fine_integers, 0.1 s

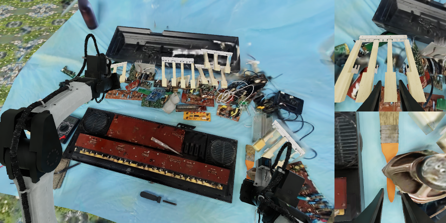R 323 -310 15, 38 -2 -93, -3 -100 1, 36. L 607 320 52, 66 16 -73, 36 -92 12, 35. Camera 183 -49 682, 47 13 -87, 26 -97 0
32317,-31004,1503,30659,-405,5979,3556,60663,31993,5214,-28385,-6097,-11399,3529

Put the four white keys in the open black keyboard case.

32036,-30791,1242,30788,-293,5857,0,60452,32082,5115,-28426,-6105,-11290,0
